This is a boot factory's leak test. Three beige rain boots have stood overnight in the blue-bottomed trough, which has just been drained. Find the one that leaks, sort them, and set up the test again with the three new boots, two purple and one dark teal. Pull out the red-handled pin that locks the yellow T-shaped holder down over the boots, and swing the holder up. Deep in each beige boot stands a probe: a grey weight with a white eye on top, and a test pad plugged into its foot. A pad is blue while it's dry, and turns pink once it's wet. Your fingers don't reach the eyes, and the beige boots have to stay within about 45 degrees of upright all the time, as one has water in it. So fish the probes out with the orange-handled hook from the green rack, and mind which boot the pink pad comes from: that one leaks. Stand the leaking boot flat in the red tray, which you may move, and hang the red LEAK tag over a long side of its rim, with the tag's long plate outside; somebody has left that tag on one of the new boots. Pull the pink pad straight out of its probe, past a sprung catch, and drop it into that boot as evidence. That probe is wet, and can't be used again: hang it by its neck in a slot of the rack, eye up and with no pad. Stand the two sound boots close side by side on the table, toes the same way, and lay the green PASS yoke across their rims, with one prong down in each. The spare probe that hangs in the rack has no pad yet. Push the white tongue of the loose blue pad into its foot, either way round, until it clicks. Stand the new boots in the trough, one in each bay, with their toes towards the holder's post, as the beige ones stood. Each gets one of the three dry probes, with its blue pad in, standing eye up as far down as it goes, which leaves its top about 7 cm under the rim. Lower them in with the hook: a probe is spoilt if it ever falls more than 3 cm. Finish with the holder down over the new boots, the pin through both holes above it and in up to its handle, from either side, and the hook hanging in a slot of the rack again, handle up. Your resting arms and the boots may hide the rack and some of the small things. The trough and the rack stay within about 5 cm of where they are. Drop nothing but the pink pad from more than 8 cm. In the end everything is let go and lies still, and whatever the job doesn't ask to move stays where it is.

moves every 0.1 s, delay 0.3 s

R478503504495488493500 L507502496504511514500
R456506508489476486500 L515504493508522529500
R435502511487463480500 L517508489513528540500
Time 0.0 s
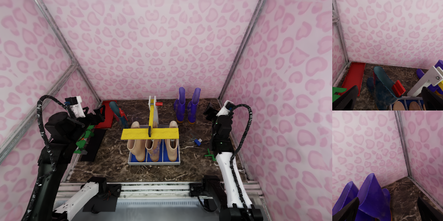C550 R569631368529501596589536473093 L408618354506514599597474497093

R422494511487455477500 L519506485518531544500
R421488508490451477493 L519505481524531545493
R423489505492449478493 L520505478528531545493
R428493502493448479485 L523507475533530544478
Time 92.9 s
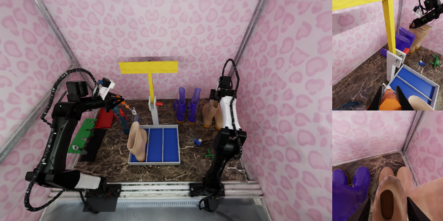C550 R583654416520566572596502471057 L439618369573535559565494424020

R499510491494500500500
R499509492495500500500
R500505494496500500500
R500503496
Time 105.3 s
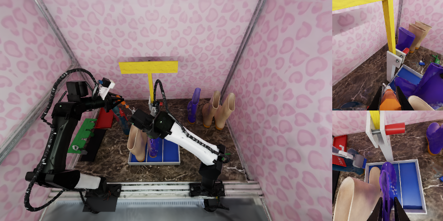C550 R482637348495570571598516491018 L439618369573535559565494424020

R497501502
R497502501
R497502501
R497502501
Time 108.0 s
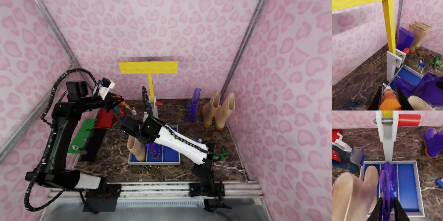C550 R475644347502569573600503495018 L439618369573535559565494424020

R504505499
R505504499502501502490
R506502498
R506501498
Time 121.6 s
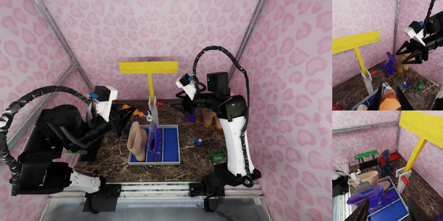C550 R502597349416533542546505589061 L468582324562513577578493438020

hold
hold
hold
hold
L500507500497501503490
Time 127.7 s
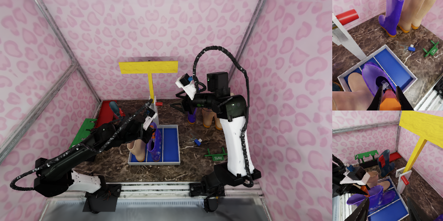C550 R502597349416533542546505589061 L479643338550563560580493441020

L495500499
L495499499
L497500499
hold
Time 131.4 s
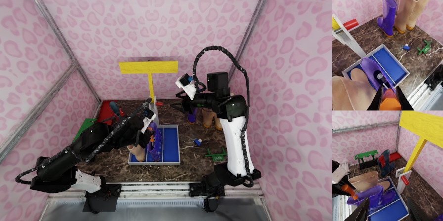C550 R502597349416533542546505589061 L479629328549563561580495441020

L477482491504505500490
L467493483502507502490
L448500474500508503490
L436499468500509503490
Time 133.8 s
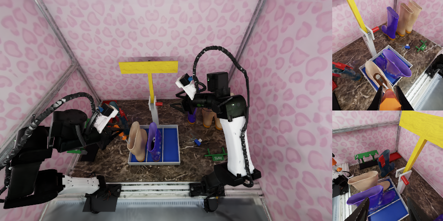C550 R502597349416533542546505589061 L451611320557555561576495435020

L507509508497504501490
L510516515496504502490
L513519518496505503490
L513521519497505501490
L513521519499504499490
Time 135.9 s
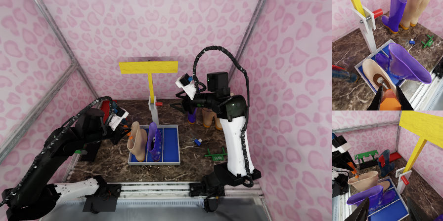C550 R502597349416533542546505589061 L451632332556560557575491435020

L502508504502500498490
L502515503
L501521501501500500490
L500521499500500501490
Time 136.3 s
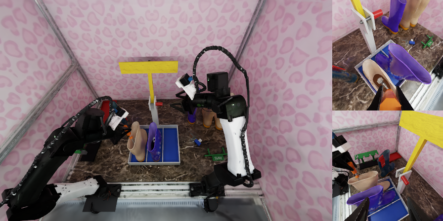C550 R502597349416533542546505589061 L451632332557559557575491435020

L500522498500500502490
L499516498
L499509499
L499503499
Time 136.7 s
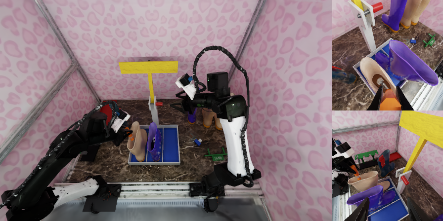C550 R502597349416533542546505589061 L452639333557560557575491435020

L500502499
L499503499
L499503498
L499503498
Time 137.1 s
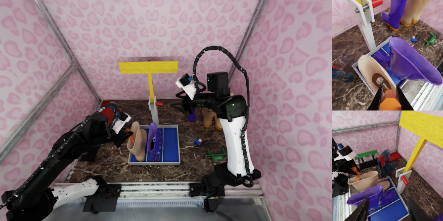C550 R502597349416533542546505589061 L452641333556560556575491435020

L499503499
L499503500
hold
hold
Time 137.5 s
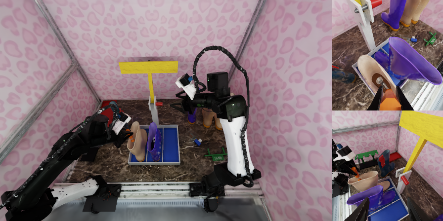C550 R502597349416533542546505589061 L452641332556560557575491434020

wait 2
L501499505
L503499509500502499490
L503500513
L503500516500501500490
L503500516
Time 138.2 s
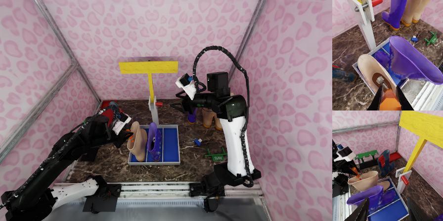C550 R502597349416533542546505589061 L451642332556560557575492435020

L504498516
L502496517
L502495517500501499490
L502493512
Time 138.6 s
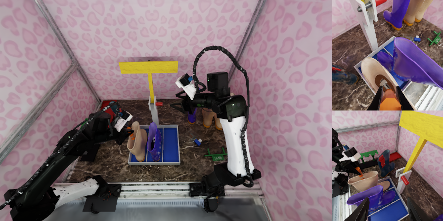C550 R502597349416533542546505589061 L451644337554562557576493435020

L503493506
L503493502
L502492501
L502493502
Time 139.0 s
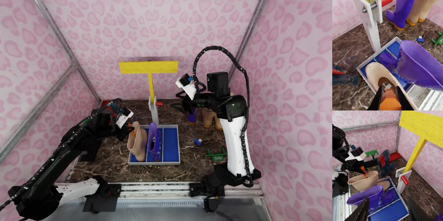C550 R502597349416533542546505589061 L451645341554562557576493436020

L502493502
L501495501
hold
hold
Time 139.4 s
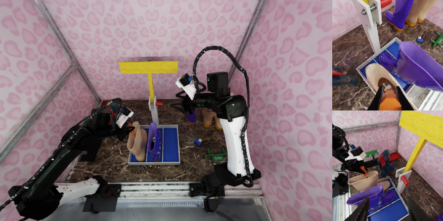C550 R502597349416533542546505589061 L451644342554562557576493435020

hold
hold
hold
hold
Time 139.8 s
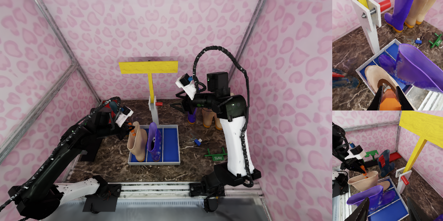C550 R502597349416533542546505589061 L452643342556561557575492434020

L498495498499500501490
L497490496497500502490
L496484496497500502490
L496483495497499503490
L495485493496499504490
L494483492496499505490
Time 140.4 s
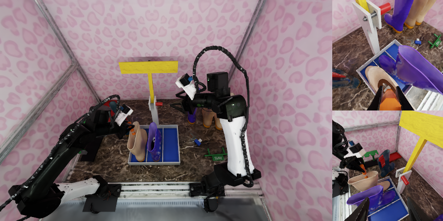C550 R502597349416533542546505589061 L452639342556561556575492434020

L495473491497498505490
L496465489497498506490
L497456488502499501490
L495453488505499497490
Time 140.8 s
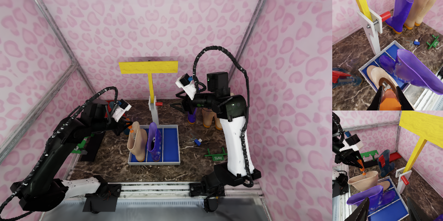C550 R502597349416533542546505589061 L451631342554563556576492435020

L490453485508499492490
L489450484511500488490
L487450482512500485490
L485447480514501483490
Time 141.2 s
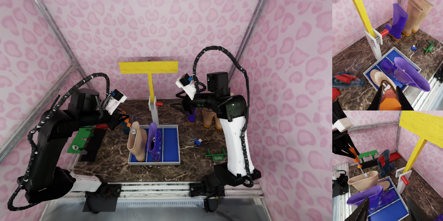C550 R502597349416533542546505589061 L451614340556558559575495434020

L483443478516501482490
L483440476518501480490
L486450480516500483490
L488461486512500487490
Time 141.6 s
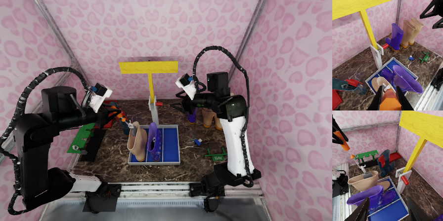C550 R502597349416533542546505589061 L447599335562543566574494433020

L495474494508500491490
L500483499505500494490
L504490500503501495490
L504493502502501496490
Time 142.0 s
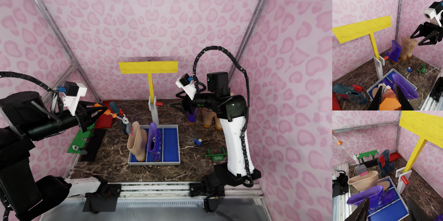C550 R502597349416533542546505589061 L440586328565524572575494434020

L504493503502501496490
L504492502502501496490
L502492501502500497490
L501494500
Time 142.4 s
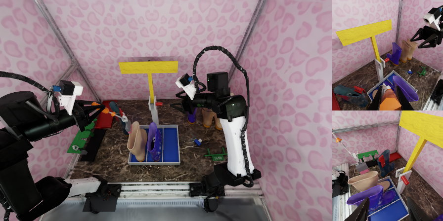C550 R502597349416533542546505589061 L440585329566522572575494434020

L500497500
hold
hold
hold
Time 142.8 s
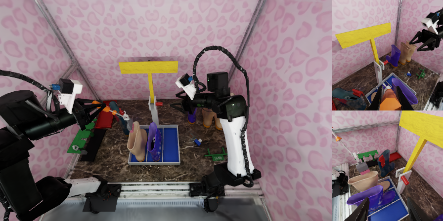C550 R502597349416533542546505589061 L441583329567520572574492433020

hold
hold
hold
hold
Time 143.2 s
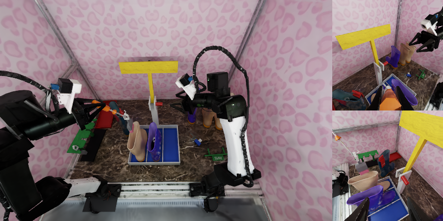C550 R502597349416533542546505589061 L441583329567519572574492433020

hold
hold
hold
hold
hold
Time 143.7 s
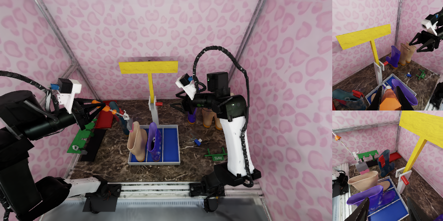C550 R502597349416533542546505589061 L441583329567519572574493433020

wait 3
R499506507505498503500
R497511515510496505500
R498529518510495507500
R500534520511494508500
R504543517511493510500 L515496504502504498490
R506545516512493513500 L530491509504508497490
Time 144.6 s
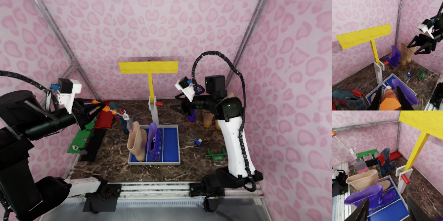C550 R501603352415532541545506589061 L441583329567519572574493433020

R509549510512493514500 L553489513504515496490
R510548505514494516500 L566486517505518494490
R512545497515496515507 L575489521504520494490
R513545492517497514507 L577491523504520494490
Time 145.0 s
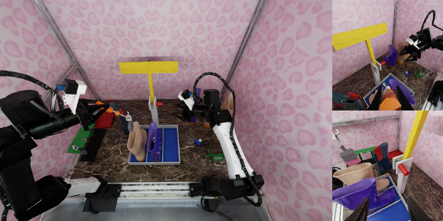C550 R505626358412526539543511590061 L446583329571519568570493429020

R514542485519498512507 L575497523505519495490
R515543480520499510500 L570496518507518494490
R515542475520500507500 L560504515509514496490
R515540473520500505500 L554518517508510499490
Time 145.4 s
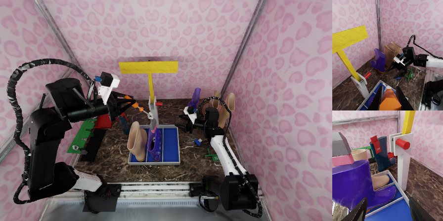C550 R510647357409515540542514590067 L467586336582520554556491418020

R513536477514501503500 L540542517504505507490
R510536482506501502500 L529558518500501513490
R505519490504500501500 L518560515497499517490
R502505494505499501500 L512555512495499518490
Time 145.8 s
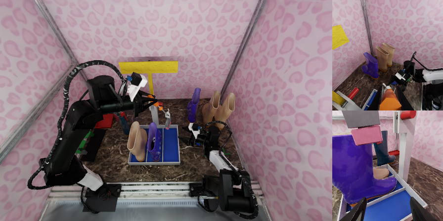C550 R516671348410503544544510589069 L489595344588522542544492411020

R501496498505499500500 L515542511495501513490
R501498497503499500500 L518535511495503510490
R500501497 L515520506497503505490
R500501497 L510506501499503502490
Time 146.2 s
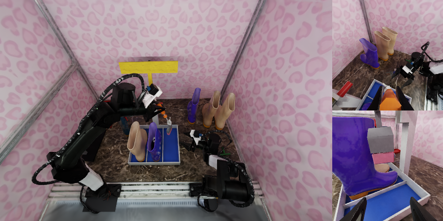C550 R518678345410501545544508589069 L494612348584537540546494411020

R500502498 L504495496501503499490
R500502498 L503491495502503498490
L503492495502503499490
L503492495502503499490
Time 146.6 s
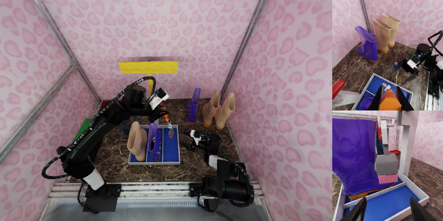C550 R518677345410500544544506590069 L497623352580547538546493412020

L503493496502503499490
L503498497
L503502499
L502503500
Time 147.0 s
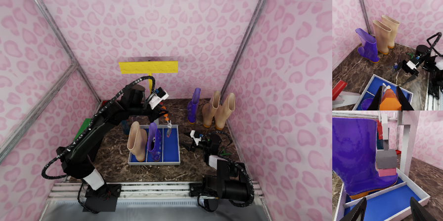C550 R518678344410500544544506590069 L498621351580546538545494411020

L501503501
L501502501
hold
hold
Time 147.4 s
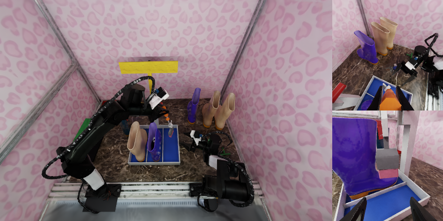C550 R518678344410500544544506590069 L498621350581545537544494410020

hold
hold
hold
hold
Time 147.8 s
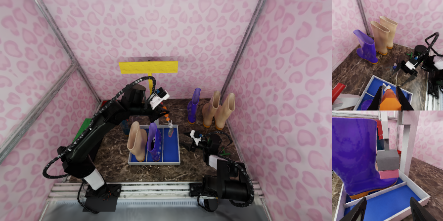C550 R518678344410500544544506590069 L499621351581546536544494410020

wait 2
R492498509502503500500
R483496518503506500500
R473499521503505501500
R470500522501505501500
R473498523502505501500
R476493523503505501500
R477493521503503501500
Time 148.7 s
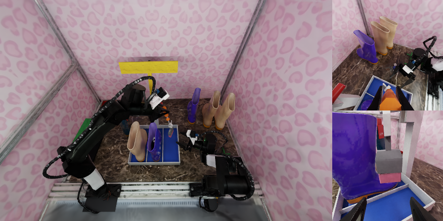C550 R512680346410501543543507590069 L498621351581546536544494410020

R477495517502501501500
R485495513
R492494511502502501500
R498493509502502501500
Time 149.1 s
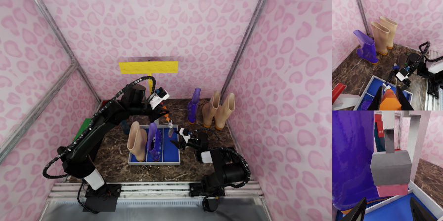C550 R503681349410501543543507590069 L498621351581546536544494410020

R498493508502502501500
R497493507
R497494507
R498495505
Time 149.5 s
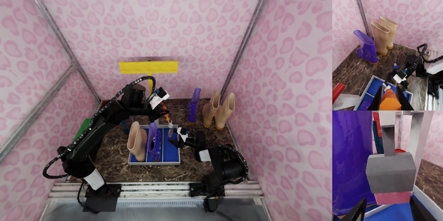C550 R501681351410502543543507590069 L498621351581546536544494410020

R499497503
hold
hold
hold
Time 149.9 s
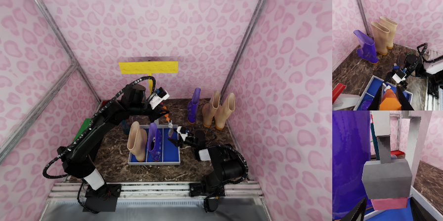C550 R501680352410501544544506590069 L498621351581546536544494410020

hold
hold
R500500500501500500460
R500500500500500500460
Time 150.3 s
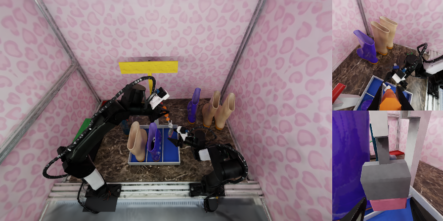C550 R501680352410500544544507589069 L498621351581546536544494410020

R500500500500500500460
R500500499500500500460
R500500499500500500460
R500500499500500500460
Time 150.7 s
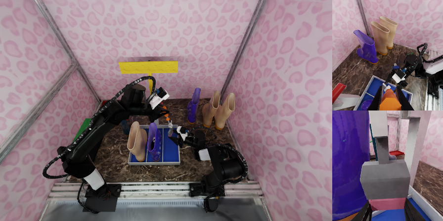C550 R501680352410500544544506589048 L498621351581546536543494410020

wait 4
R500501500502500501490 L498499499499499501490
R500503500504500501490 L497497497497499502490
R500512500502500501490 L497494497497499502490
R500522498497500499490 L498492498498499502490
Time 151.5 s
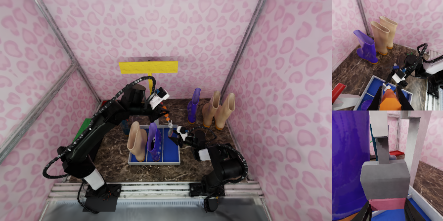C550 R500679352410500544544506589048 L498621350581546536543494410020

R501522497495500499490 L499484499500499500490
R501515496495500499490 L501477500502500497490
R501505498 L500487500
R501502498 L500502500
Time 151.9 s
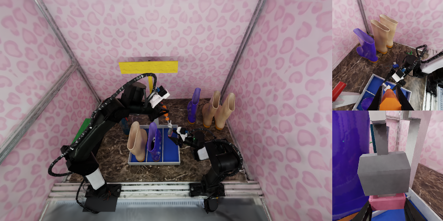C550 R500682353410498544544504590048 L498619350580548536544493410020

R501502498 L500512500496500503490
R501503498 L501512501496500503490
R501503498 L501509501497500502490
R501502499 L501508501498500502490
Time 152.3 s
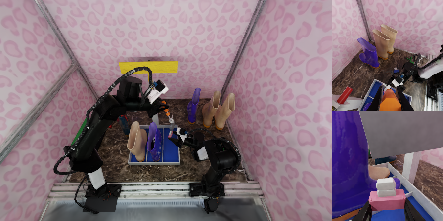C550 R500684353410500544544506589048 L498611350582542538544495410020

R500502500 L501505500
L500504500
L500503500
L500502500
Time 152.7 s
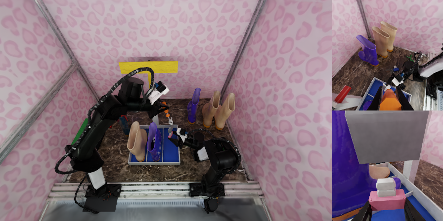C550 R500684352410500544544506589048 L498613351582545537544494410020

L500502500
L500502500
L500502500
hold
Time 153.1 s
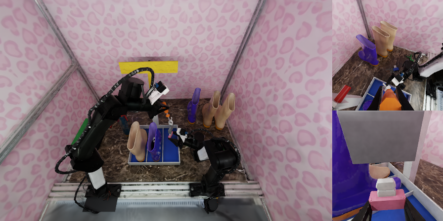C550 R500684352410500544544506589048 L498614351581545537544494410020

hold
L500498500
L500497500
L500497500
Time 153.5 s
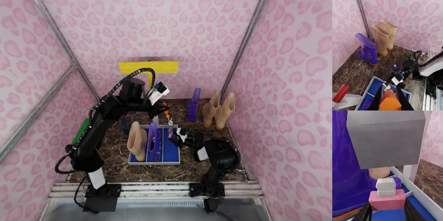C550 R500685352410500544544506589048 L498615351581546536544494410020

L500497500
L500497500
L500497500
L500498500
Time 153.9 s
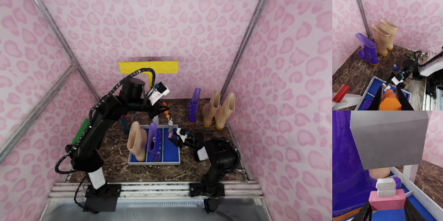C550 R500685352410500544544506589048 L498615351581546536544494410020

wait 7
L500501482498505500490
L500503464496510500490
L497506438493516501490
L493501420492520500490
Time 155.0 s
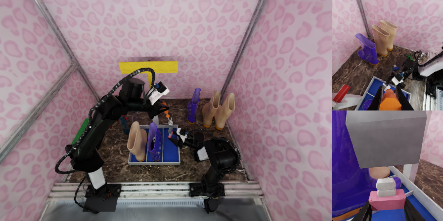C550 R500685352410500544544506589048 L499615351581546536544494410020

R497493494493496500490 L490496412493521499490
R493486488486492500490 L488497412493520499490
R489466486487490501490 L487506416492518502490
R486452486490488501490 L488513421492517505490
